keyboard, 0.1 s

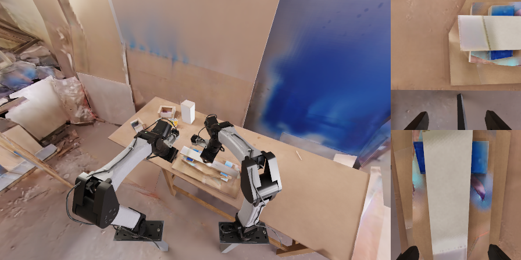R 56 706 447, -20 97 11, 48 0 88, 70. L -136 678 435, 18 93 32, 88 0 -48, 59. Camera 835, -1 75 66, 100 1 0

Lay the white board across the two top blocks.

R> a1 f1 s1
